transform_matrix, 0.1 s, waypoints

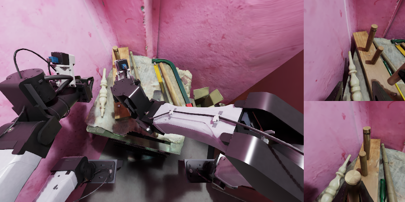R 329 123 152, 82 47 -31, 44 -88 -18, 18. L 301 231 191, 87 -8 -48, -9 -100 1, 44. Camera 54 0 561, 40 -1 -91, 0 -100 1
right matrix: 0.358 0.439 0.824 0.329 -0.012 -0.880 0.475 0.123 0.934 -0.180 -0.309 0.152; gripper: 0.018
left matrix: 0.479 -0.086 0.874 0.301 -0.037 -0.996 -0.078 0.231 0.877 0.005 -0.480 0.191; gripper: 0.044

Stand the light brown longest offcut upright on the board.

right matrix: 0.193 0.488 0.851 0.342 0.073 -0.872 0.484 0.132 0.978 -0.031 -0.204 0.134; gripper: 0.000
left matrix: 0.483 -0.087 0.871 0.300 -0.043 -0.996 -0.076 0.232 0.875 -0.001 -0.485 0.192; gripper: 0.045
